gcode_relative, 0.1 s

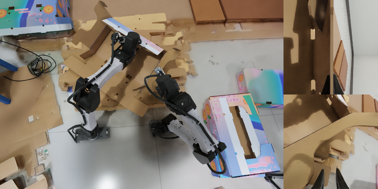R 200 -206 269, 76 -11 -64, 23 -88 42, 18. L 495 -59 276, 91 -17 -37, 31 -29 90, 3. Camera -151 -29 1017, 36 -6 -93, -8 -100 3

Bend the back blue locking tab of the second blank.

T1 G91 G1 X-4.9 Y11.1 Z-11.3 A-4.1 B0.6 C3.7 S22.7
T2 G91 G1 X4.4 Y1.0 Z-0.1 A0.0 B0.2 C4.0 S0.0
